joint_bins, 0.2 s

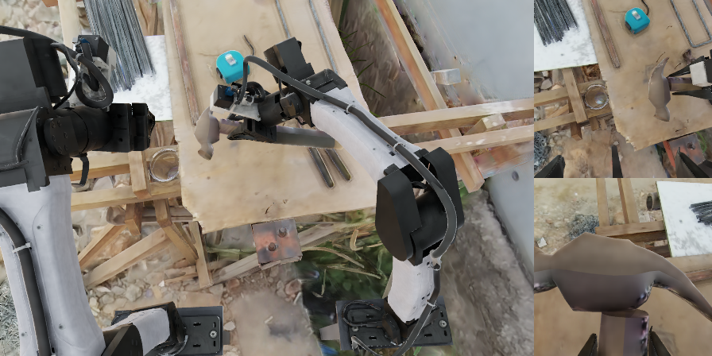R joints 26 114 95 -39 -41 -53, 385 86 177, 6 77 -63, 100 -1 9, 34. L joints 8 78 105 -81 14 11, 300 234 357, 59 -15 -79, -14 -99 9, 77. Camera -22 23 872, 39 0 -92, -4 -100 -1

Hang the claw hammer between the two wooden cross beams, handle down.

128 127 128 128 126 129 0 127 127 127 130 127 128 211
